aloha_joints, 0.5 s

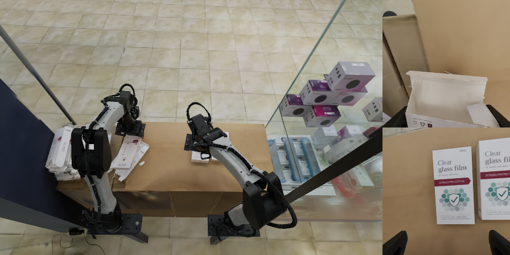R joints 30 82 63 -48 9 36, 297 -103 129, 40 5 -92, -13 -99 -10, 93. L joints -3 113 89 -64 4 3, 376 210 72, 2 -6 -100, -11 -99 6, 81. Camera -129 -47 943, 54 -1 -84, 1 -100 2
[-0.055, 1.972, 1.547, -1.122, 0.066, 0.056, 0.86, 0.515, 1.437, 1.097, -0.845, 0.156, 0.634, 0.99]

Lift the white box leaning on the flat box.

[-0.026, 1.877, 1.514, -0.758, 0.475, -0.329, 0.84, 0.351, 1.434, 1.049, -0.408, -0.251, 0.840, 1.00]
